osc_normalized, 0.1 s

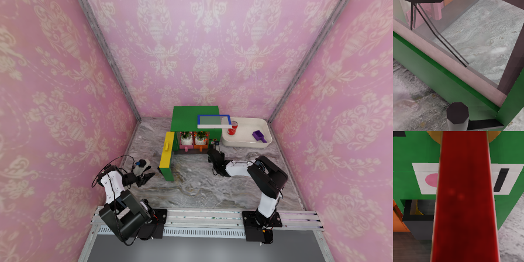R 383 -75 62, 84 2 -55, 3 -100 2, 12. L 199 305 150, 56 -66 -51, -76 -65 1, 47. Camera -100 40 889, 63 2 -78, 2 -100 0

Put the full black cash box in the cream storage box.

[-0.089, -0.003, 0.001, 0.000, 0.000, 0.000, 1.00, 0.000, 0.000, 0.000, 0.000, 0.000, 0.000, -0.03]
